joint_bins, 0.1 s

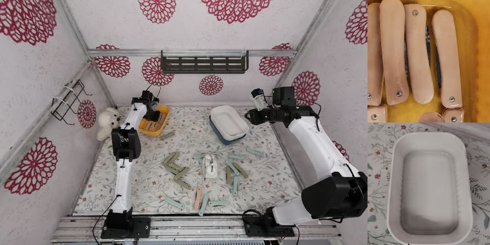R joints 0 90 90 -47 -15 -15, 423 -263 272, 65 25 -71, 35 -94 0, 35. L joints -5 149 143 -60 7 11, 584 240 60, 36 -15 -92, -30 -95 4, 22. Camera -58 64 792, 64 -1 -77, -1 -100 1

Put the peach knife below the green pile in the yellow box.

128 128 128 128 128 128 97 128 131 130 126 128 129 0
